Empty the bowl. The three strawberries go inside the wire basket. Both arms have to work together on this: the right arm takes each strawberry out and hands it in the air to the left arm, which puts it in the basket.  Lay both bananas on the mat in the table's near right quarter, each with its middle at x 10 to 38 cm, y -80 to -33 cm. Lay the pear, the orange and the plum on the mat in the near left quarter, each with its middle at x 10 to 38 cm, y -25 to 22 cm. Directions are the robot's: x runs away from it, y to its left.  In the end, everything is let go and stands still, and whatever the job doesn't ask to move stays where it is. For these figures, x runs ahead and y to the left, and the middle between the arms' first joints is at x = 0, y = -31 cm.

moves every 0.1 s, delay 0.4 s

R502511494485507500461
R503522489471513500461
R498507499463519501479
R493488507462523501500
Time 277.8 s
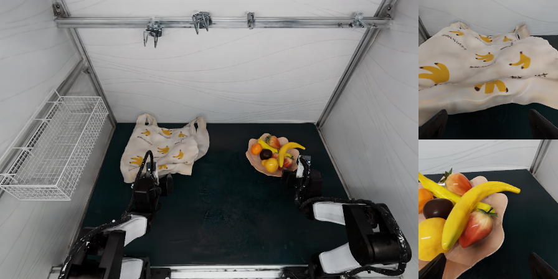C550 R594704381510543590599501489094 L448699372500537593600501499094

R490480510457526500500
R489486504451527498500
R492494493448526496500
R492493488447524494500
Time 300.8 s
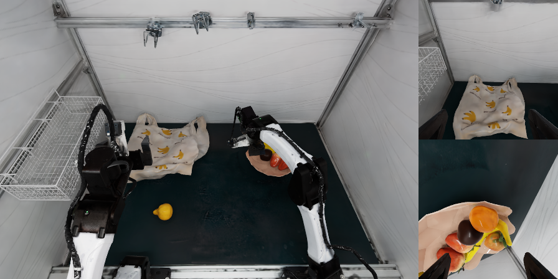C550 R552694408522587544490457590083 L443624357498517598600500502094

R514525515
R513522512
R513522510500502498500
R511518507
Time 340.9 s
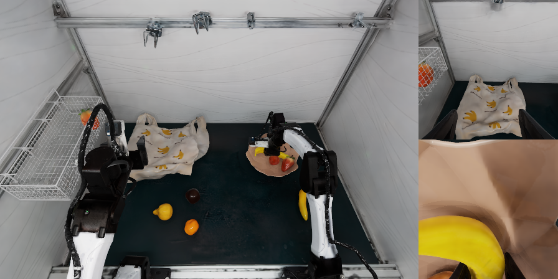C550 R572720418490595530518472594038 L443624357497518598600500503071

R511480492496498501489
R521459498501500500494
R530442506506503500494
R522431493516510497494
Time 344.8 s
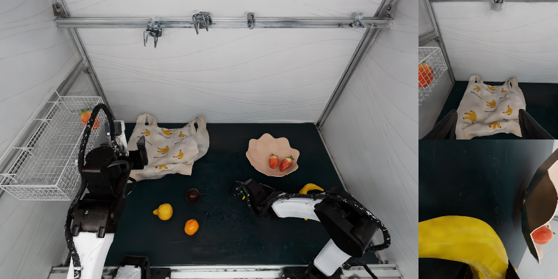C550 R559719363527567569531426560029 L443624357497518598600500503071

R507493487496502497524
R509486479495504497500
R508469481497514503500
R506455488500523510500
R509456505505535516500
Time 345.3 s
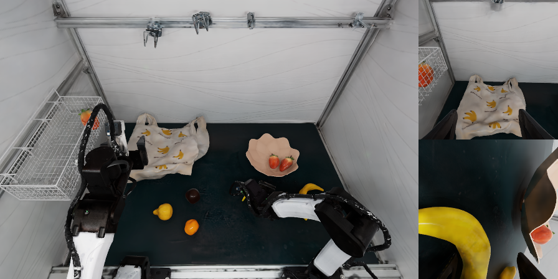C550 R560718363528567568531426560068 L443624357497518598600500503071

R515467515508543519500
R523482518508548518500
R528492520507550516500
R527496519508550514500
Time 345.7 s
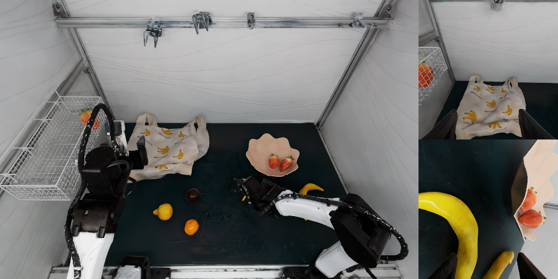C550 R560708360531569565544429555068 L443624357497518598600500503071

R526495519509550513500
R525495520511551512500
R526496519511551511500
R527498518511551509500
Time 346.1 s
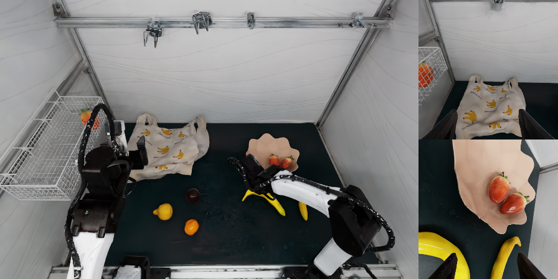C550 R563698369543571556576438520068 L443624357497518598600500503071

R527499517510550508500
R525501516509547507500
R522504515507543506500
R516507513504532505500
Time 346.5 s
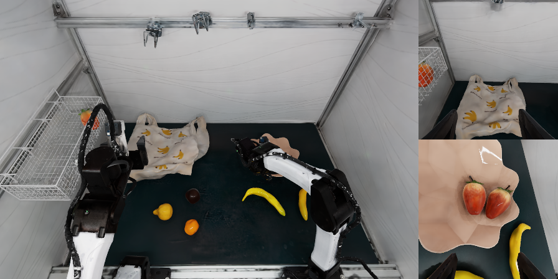C550 R568695380555572541583453471068 L443624357497518598600500503071

R510510512502523504500
R507512501497513502500
R504512494495507501500
R503512489492504500500
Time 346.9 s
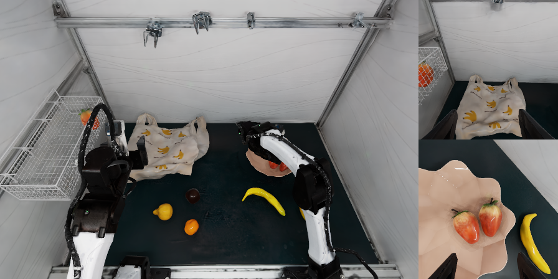C550 R574692392563573527565470430068 L443624357497518598600500503071

R503512490492503500500
R503512491492502499500
R502512492493501499500
R502511494494501499500
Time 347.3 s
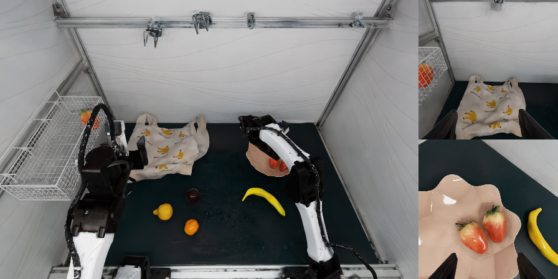C550 R576692395564574523555477420068 L443624357497518598600500503071

R502507496496501500500
R501504497
hold
hold
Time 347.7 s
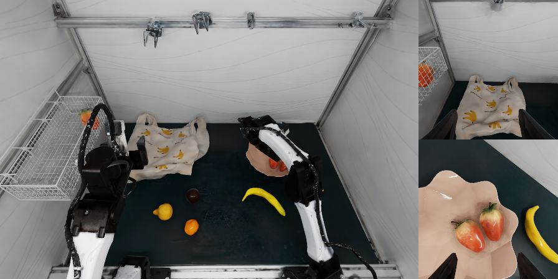C550 R576693394564574519554474420068 L443624357497518598600500503071

hold
hold
hold
R506508507500499502500
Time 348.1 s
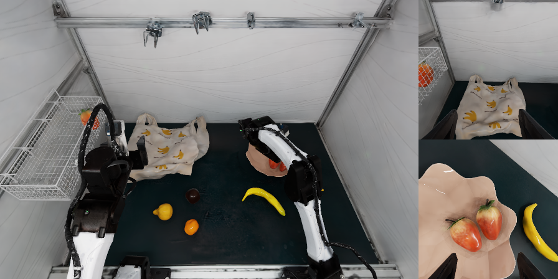C550 R576695393565575516553471420068 L443624357497518598600500503071

R512517513500499504500
R520526515499499504500
R525531513498499503500
R523529510
R518524509500498501500
R513517508502497501500
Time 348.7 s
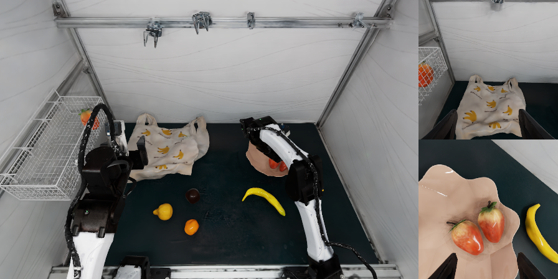C550 R579697394563576516553473420068 L443624357497518598600500503071

R511511508503497501500
R511510504501498501500
R511507501
R507505498
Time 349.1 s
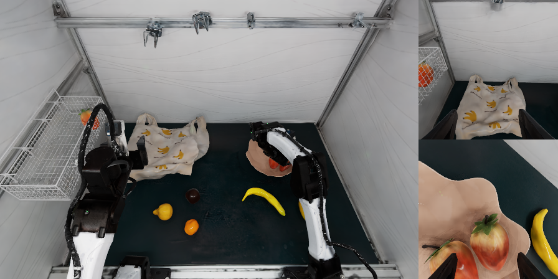C550 R587707396563577511551469420068 L443624357497518598600500503071

R504503496498497500500
R501502495497497500500
R500502494496497500500
R501502494496497500500
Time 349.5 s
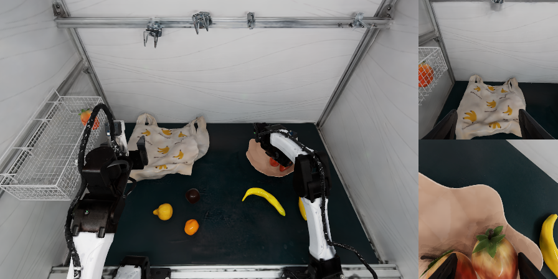C550 R591711398563577513551472418068 L443624357497518598600500503071

R501502494496497500500
R501502494496498500500
R500501494496499500500
R500501495497499500500
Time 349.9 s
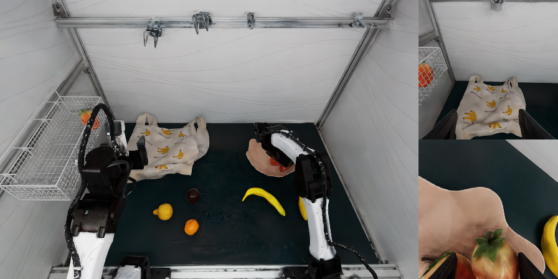C550 R591711398563577514551473418068 L443624357497518598600500503071

R500501495497499500500
R500502495
R500502496
R500502496
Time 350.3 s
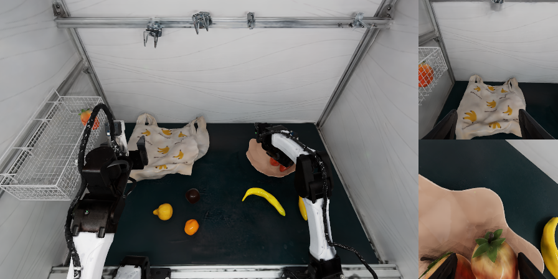C550 R592711398563577514552472419068 L443624357497518598600500503071

R499502497
R499502497
R499502498
R500503499
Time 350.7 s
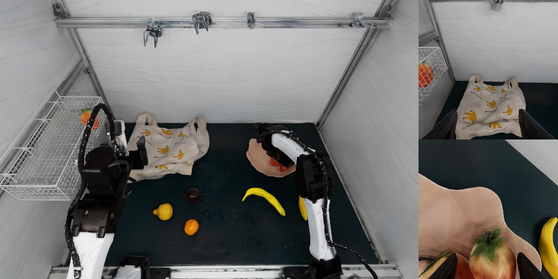C550 R592711398563577514553472420068 L443624357497518598600500503071

R500502499
R499502500
R499502500
R499502500
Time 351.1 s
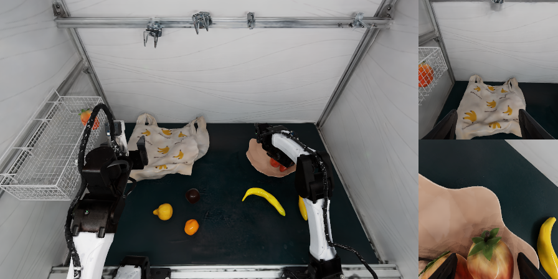C550 R592711397563577514553471420068 L443624357497518598600500503071

R499502500
R499502500
R499502500
R500502500
R500502500500501501494 L511505500503505494500
R500502501500501501494 L522509501506511487500
R499502501500500500489 L538526501506518481500
R499502502501500500489 L548535499507523476500
R500502501500501500489 L555542497506527473500
R502501500500501499489 L557543496506528472500
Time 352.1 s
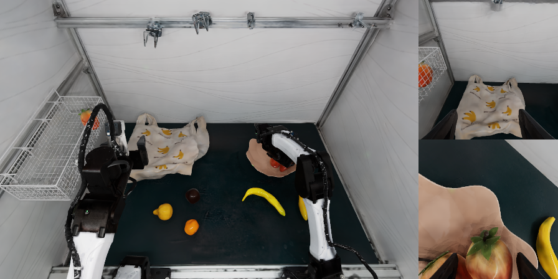C550 R592711397563577513553470421066 L443624357498518598600500502071

R499490497499501499489 L554542496505526474500
R495480494498501498489 L550541495503524476500
R480463497503500503489 L538532495502518482500
R468449504509499507494 L528526497500514487500
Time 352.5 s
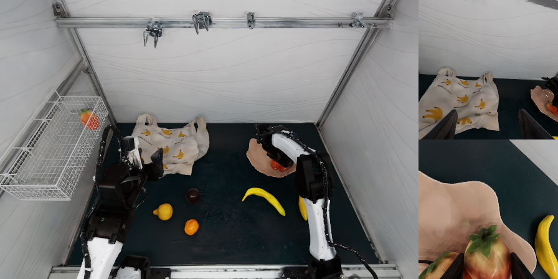C550 R592711395562578511553469421050 L457641357522514596596477481071

R440446507519496517494 L516513498501508493500
R420446508527493527494 L508508498501505497500
R409446502530492533504 L504504498501503498500
R405444502533492537500 L503502497
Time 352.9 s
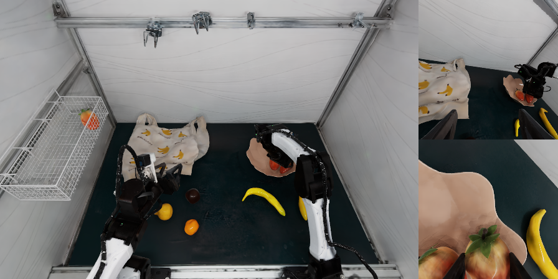C550 R589709392560580505554465423047 L471659356544511589583457464071

R405443504533493540500 L502503498
R405444504531493541500 L502505498
R404440505530493542500 L502505498
R403434506531493543500 L502506498
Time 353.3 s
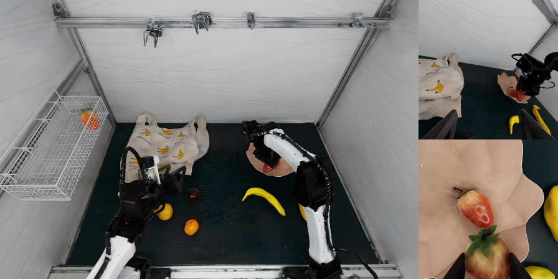C550 R566701388538590519567487427047 L473661356548510587580454461071

R403427505531493545500 L501505498
R403421504530493547500 L501502499
R404415504530493548500
R404411503529492549500
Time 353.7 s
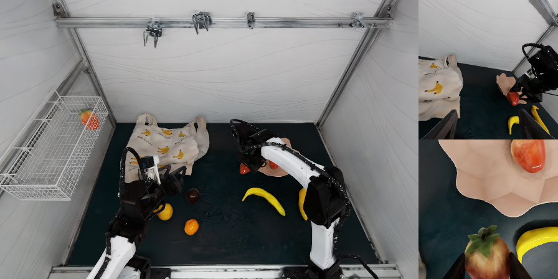C550 R539694381503594535572522435047 L474661356549509587579454460071

R411413501527492547500
R417413500525493545500
R436422501521496537500
R451430503518498529500
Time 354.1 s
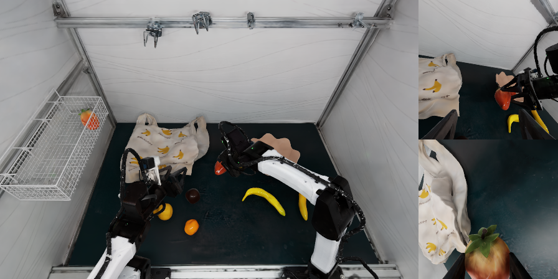C550 R512686375467583546565555447047 L474662355550509586579453459071

R470439508516501522500
R482447512514502518500
R488451514513503515500
R491453514513504514500
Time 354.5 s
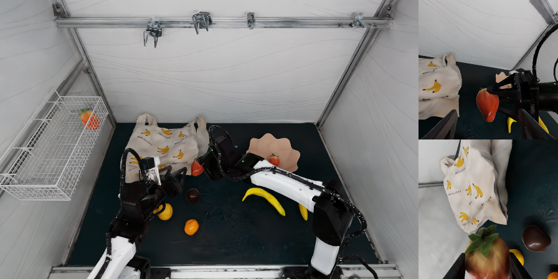C550 R492680370443567548553574458047 L474662355550509586579454459071

R491453514513504513500
R492453514513504513500
R492455512512504512500
R494458511511503511500
